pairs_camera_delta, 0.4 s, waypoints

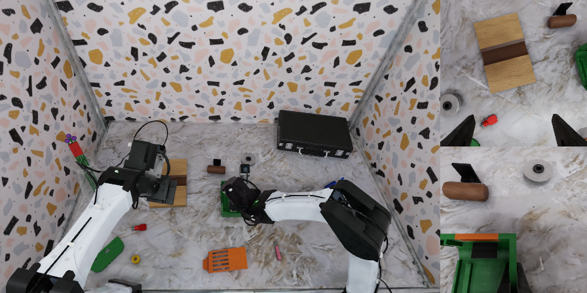R 74 162 924, -6 -11 99, 100 0 6, 6. L -185 129 788, 7 19 98, 98 15 -10, 88. Camera 848, 3 -66 -75

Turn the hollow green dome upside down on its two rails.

R: position x=+0 y=+1 z=+1 rotation rx=-0.1 ry=+0.1 rz=+0.0 grip=+23 | L: position x=+0 y=+0 z=+0 rotation rx=+0.0 ry=+0.5 rz=+0.0
